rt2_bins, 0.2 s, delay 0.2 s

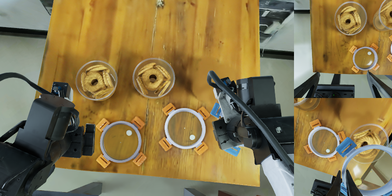R 247 -188 129, 17 6 -98, 36 -93 1, 8. L 212 180 170, 36 0 -93, -1 -100 -1, 92. Camera 155 2 782, 23 1 -97, 7 -100 1

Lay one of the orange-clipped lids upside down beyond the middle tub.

0 128 129 128 128 128 128 255 120 116 109 127 130 130 0
